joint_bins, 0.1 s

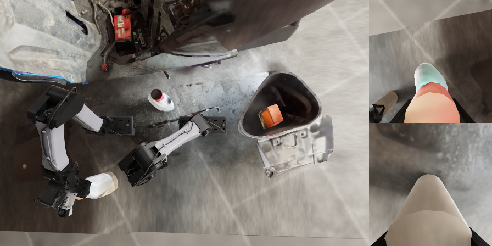R joints 128 141 57 -8 9 108, -164 31 134, 15 4 -99, 34 -94 1, 70. L joints 162 78 41 -27 0 -7, -287 296 384, -40 11 -91, 19 98 4, 48. Camera -122 -204 1362, 13 7 -99, 1 -100 -7

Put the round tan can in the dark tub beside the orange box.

128 128 128 128 128 128 180 128 128 128 128 128 128 17
